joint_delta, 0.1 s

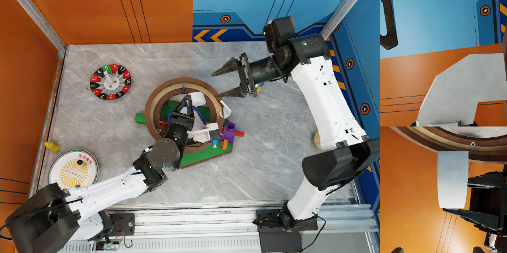R joints 13 112 117 -79 -66 92, 353 -67 312, -9 92 -39, -94 -21 -26, 53. L joints -56 87 41 50 -39 100, 328 19 265, 96 -28 5, 9 13 -99, 37. Camera 33 21 837, 36 -1 -93, -3 -100 0

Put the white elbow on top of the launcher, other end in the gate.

R499491479491472503501 L510503489609536549463
